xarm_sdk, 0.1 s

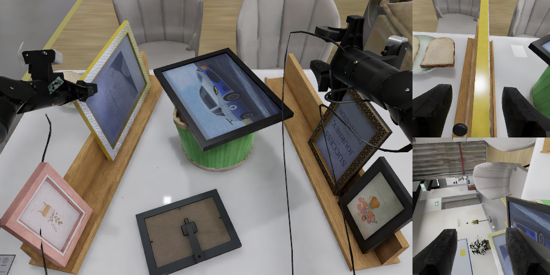R 530 -214 370, 94 27 -22, -23 1 -97, 49. L 584 312 234, 81 -23 -54, -20 -97 12, 49. Camera 3 6 706, 67 1 -75, 0 -100 -1
right.set_servo_cartesian([529.9, -213.6, 370.0, -102.5, 3.9, -74.6])
right.set_gripper_position(498)
left.set_servo_cartesian([584.2, 312.2, 234.1, 166.9, -56.7, -0.4])
left.set_gripper_position(496)

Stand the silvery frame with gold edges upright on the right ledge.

right.set_servo_cartesian([530.0, -213.9, 370.2, -102.5, 4.0, -74.7])
right.set_gripper_position(488)
left.set_servo_cartesian([584.0, 312.1, 234.3, 166.9, -56.7, -0.4])
left.set_gripper_position(80)
